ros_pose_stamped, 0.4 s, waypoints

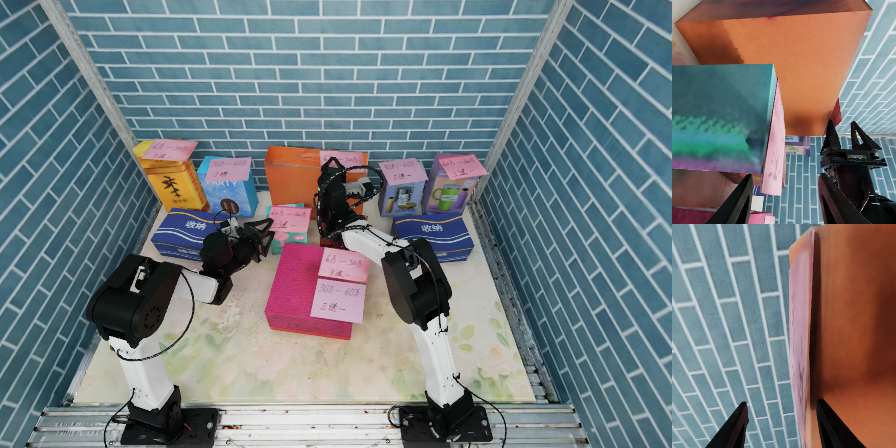R 593 -55 263, 100 -3 -3, -3 12 -99, 49. L 463 123 152, 82 -57 -9, 7 -5 100, 50. Camera -121 -52 874, 64 -1 -77, -1 -100 1
right_pose: {position: {x: 0.5930, y: -0.0555, z: 0.2632}, orientation: {x: -0.469, y: 0.542, z: -0.470, w: 0.515}}
right_gripper: {position: 0.0493}
left_pose: {position: {x: 0.4634, y: 0.1225, z: 0.1518}, orientation: {x: 0.653, y: 0.342, z: 0.310, w: 0.600}}
left_gripper: {position: 0.0496}

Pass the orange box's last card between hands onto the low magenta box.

right_pose: {position: {x: 0.5952, y: -0.0564, z: 0.2587}, orientation: {x: -0.479, y: 0.539, z: -0.469, w: 0.511}}
right_gripper: {position: 0.0502}
left_pose: {position: {x: 0.4639, y: 0.1223, z: 0.1513}, orientation: {x: 0.653, y: 0.344, z: 0.307, w: 0.601}}
left_gripper: {position: 0.0498}
